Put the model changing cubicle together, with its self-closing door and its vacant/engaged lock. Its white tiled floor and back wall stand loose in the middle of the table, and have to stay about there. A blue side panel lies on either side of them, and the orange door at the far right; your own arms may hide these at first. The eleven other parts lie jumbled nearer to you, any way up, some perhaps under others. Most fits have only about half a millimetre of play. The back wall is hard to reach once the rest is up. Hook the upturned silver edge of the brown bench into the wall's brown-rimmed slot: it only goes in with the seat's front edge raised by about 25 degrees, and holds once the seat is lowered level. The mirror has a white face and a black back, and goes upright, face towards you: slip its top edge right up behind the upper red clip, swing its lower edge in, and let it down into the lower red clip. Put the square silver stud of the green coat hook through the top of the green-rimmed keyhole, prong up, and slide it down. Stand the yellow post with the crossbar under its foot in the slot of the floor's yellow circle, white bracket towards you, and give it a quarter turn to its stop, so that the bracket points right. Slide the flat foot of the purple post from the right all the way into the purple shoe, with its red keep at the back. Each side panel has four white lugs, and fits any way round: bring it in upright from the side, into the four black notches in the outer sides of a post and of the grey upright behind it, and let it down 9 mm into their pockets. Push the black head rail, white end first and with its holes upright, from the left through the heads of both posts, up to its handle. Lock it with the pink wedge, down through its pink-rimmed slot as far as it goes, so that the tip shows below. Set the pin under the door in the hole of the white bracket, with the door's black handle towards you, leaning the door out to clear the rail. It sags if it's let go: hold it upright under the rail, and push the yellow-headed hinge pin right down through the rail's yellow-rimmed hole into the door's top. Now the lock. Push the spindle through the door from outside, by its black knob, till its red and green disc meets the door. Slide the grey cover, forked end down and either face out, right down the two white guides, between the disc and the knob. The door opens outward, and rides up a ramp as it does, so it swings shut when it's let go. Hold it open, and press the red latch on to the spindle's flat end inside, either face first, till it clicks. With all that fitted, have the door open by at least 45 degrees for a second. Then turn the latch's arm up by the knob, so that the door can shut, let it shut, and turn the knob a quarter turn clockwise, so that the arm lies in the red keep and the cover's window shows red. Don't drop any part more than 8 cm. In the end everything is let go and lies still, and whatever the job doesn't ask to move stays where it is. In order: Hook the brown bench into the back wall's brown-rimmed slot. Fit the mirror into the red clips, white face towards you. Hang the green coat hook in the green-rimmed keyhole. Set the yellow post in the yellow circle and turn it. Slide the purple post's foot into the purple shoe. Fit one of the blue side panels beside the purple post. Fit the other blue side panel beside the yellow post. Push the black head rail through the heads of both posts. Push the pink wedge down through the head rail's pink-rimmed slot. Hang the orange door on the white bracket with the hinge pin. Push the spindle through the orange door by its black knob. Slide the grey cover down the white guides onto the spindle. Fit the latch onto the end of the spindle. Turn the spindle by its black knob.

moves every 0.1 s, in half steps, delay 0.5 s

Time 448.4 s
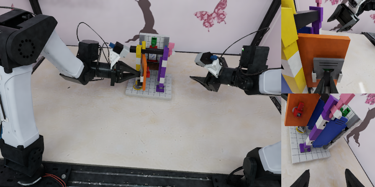C544 R555600387436529571552448568056 L500604385598517504504496400010

R477524464458492523500
R479522467462494521500
R482522469464494521500
R484524471465496519500
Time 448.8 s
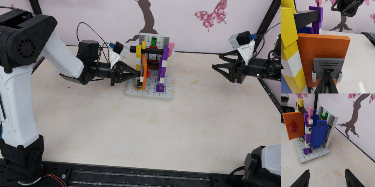C544 R568589384434527570566477571056 L500604385598517504504496400010

R486526473467496515500
R490528475469498512500
R492528479473500510500
R492528481477500508500
